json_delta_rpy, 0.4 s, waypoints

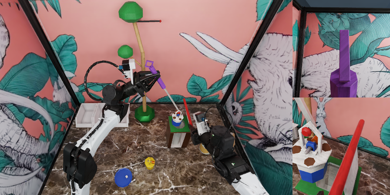R 349 -200 298, 92 25 -31, 31 -94 17, 41. L 413 -20 542, 9 -86 49, -100 -7 5, 18. Camera -48 15 882, 70 1 -71, 0 -100 -1

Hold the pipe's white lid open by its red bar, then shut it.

{"right": {"grip": 0.44}, "left": {"position": {"x": -50.4, "y": 45.8, "z": 57.5}, "rotation": {"roll": 3.6, "pitch": 2.1, "yaw": 9.8}, "grip": 0.00}}
